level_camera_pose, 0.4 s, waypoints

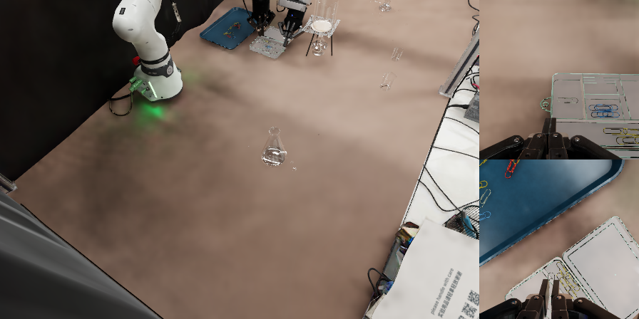R 40 845 1280, -1 100 1, 94 1 34, 7. L 148 872 1222, -35 77 -53, -83 0 55, 2. Camera 900, -6 82 56, 100 7 0
R510711570499600501594501534007 L537718555465577447417500555002

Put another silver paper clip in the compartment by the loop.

R524711548500600500561500580007 L537718555464577447417500555000
